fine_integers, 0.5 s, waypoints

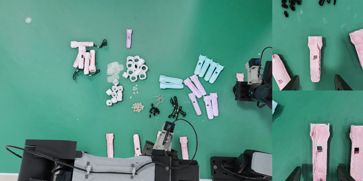R 283 -351 17, 38 0 -92, 1 -100 0, 56. L 48 -30 54, 33 -9 -94, -29 -96 -1, 55. Camera 17 39 819, 30 2 -95, 3 -100 -1
28315,-35073,1663,-30801,-121,-6132,5582,4774,-3016,5364,30167,-4449,5366,5525

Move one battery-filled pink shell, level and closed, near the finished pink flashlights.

28310,-35072,1661,-30797,-127,-6127,5572,6736,-3264,3054,30261,-4470,5312,5574
